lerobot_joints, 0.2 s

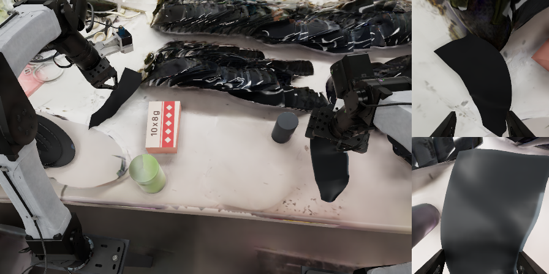R joints 14 95 66 -51 5 25, 325 -238 87, 19 -4 -98, -21 -98 0, 78. L joints 8 119 98 -62 10 52, 426 332 92, 14 -14 -98, -71 -70 0, 57. Camera 6 -11 699, 42 9 -90, 14 -99 -3
{"right_j1.pos": 13.5, "right_j2.pos": 95.3, "right_j3.pos": 66.2, "right_j4.pos": -50.9, "right_j5.pos": 5.0, "right_j6.pos": 24.9, "right_grip.pos": 82, "left_j1.pos": 8.2, "left_j2.pos": 118.7, "left_j3.pos": 98.0, "left_j4.pos": -62.5, "left_j5.pos": 9.6, "left_j6.pos": 52.5, "left_grip.pos": 60}

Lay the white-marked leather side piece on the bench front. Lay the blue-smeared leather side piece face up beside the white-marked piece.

{"right_j1.pos": 13.6, "right_j2.pos": 94.9, "right_j3.pos": 67.1, "right_j4.pos": -52.8, "right_j5.pos": 4.9, "right_j6.pos": 25.0, "right_grip.pos": 63, "left_j1.pos": 8.6, "left_j2.pos": 118.9, "left_j3.pos": 98.1, "left_j4.pos": -62.4, "left_j5.pos": 11.1, "left_j6.pos": 50.8, "left_grip.pos": 100}
